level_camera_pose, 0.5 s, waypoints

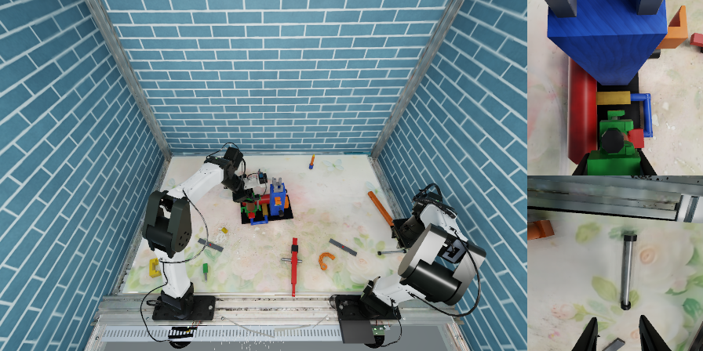R 493 776 325, 5 100 4, 9 4 -100, 33. L -52 722 492, 50 86 8, 13 1 -99, 36. Camera 861, 0 77 64, 100 1 0
R623694331505600504509504400033 L487681373550586508513501401036

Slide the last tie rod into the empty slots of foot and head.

R622696329500600500507500400032 L487682373549587507513500401000
